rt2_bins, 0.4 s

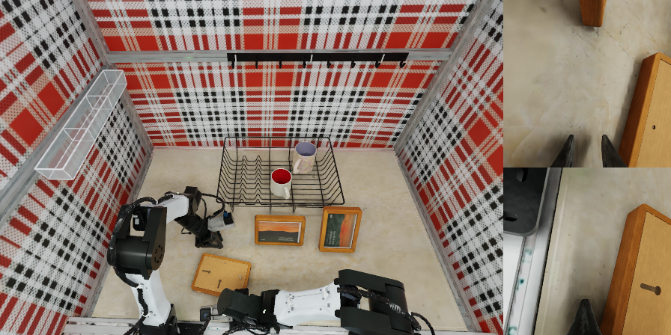R 83 149 15, 20 56 -80, 94 12 32, 0. L 283 191 23, -13 -56 -82, -95 -17 27, 27. Camera -91 42 887, 64 4 -77, 4 -100 -2

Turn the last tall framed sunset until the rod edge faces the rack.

0 128 128 128 128 128 128 255 128 128 128 128 128 128 179
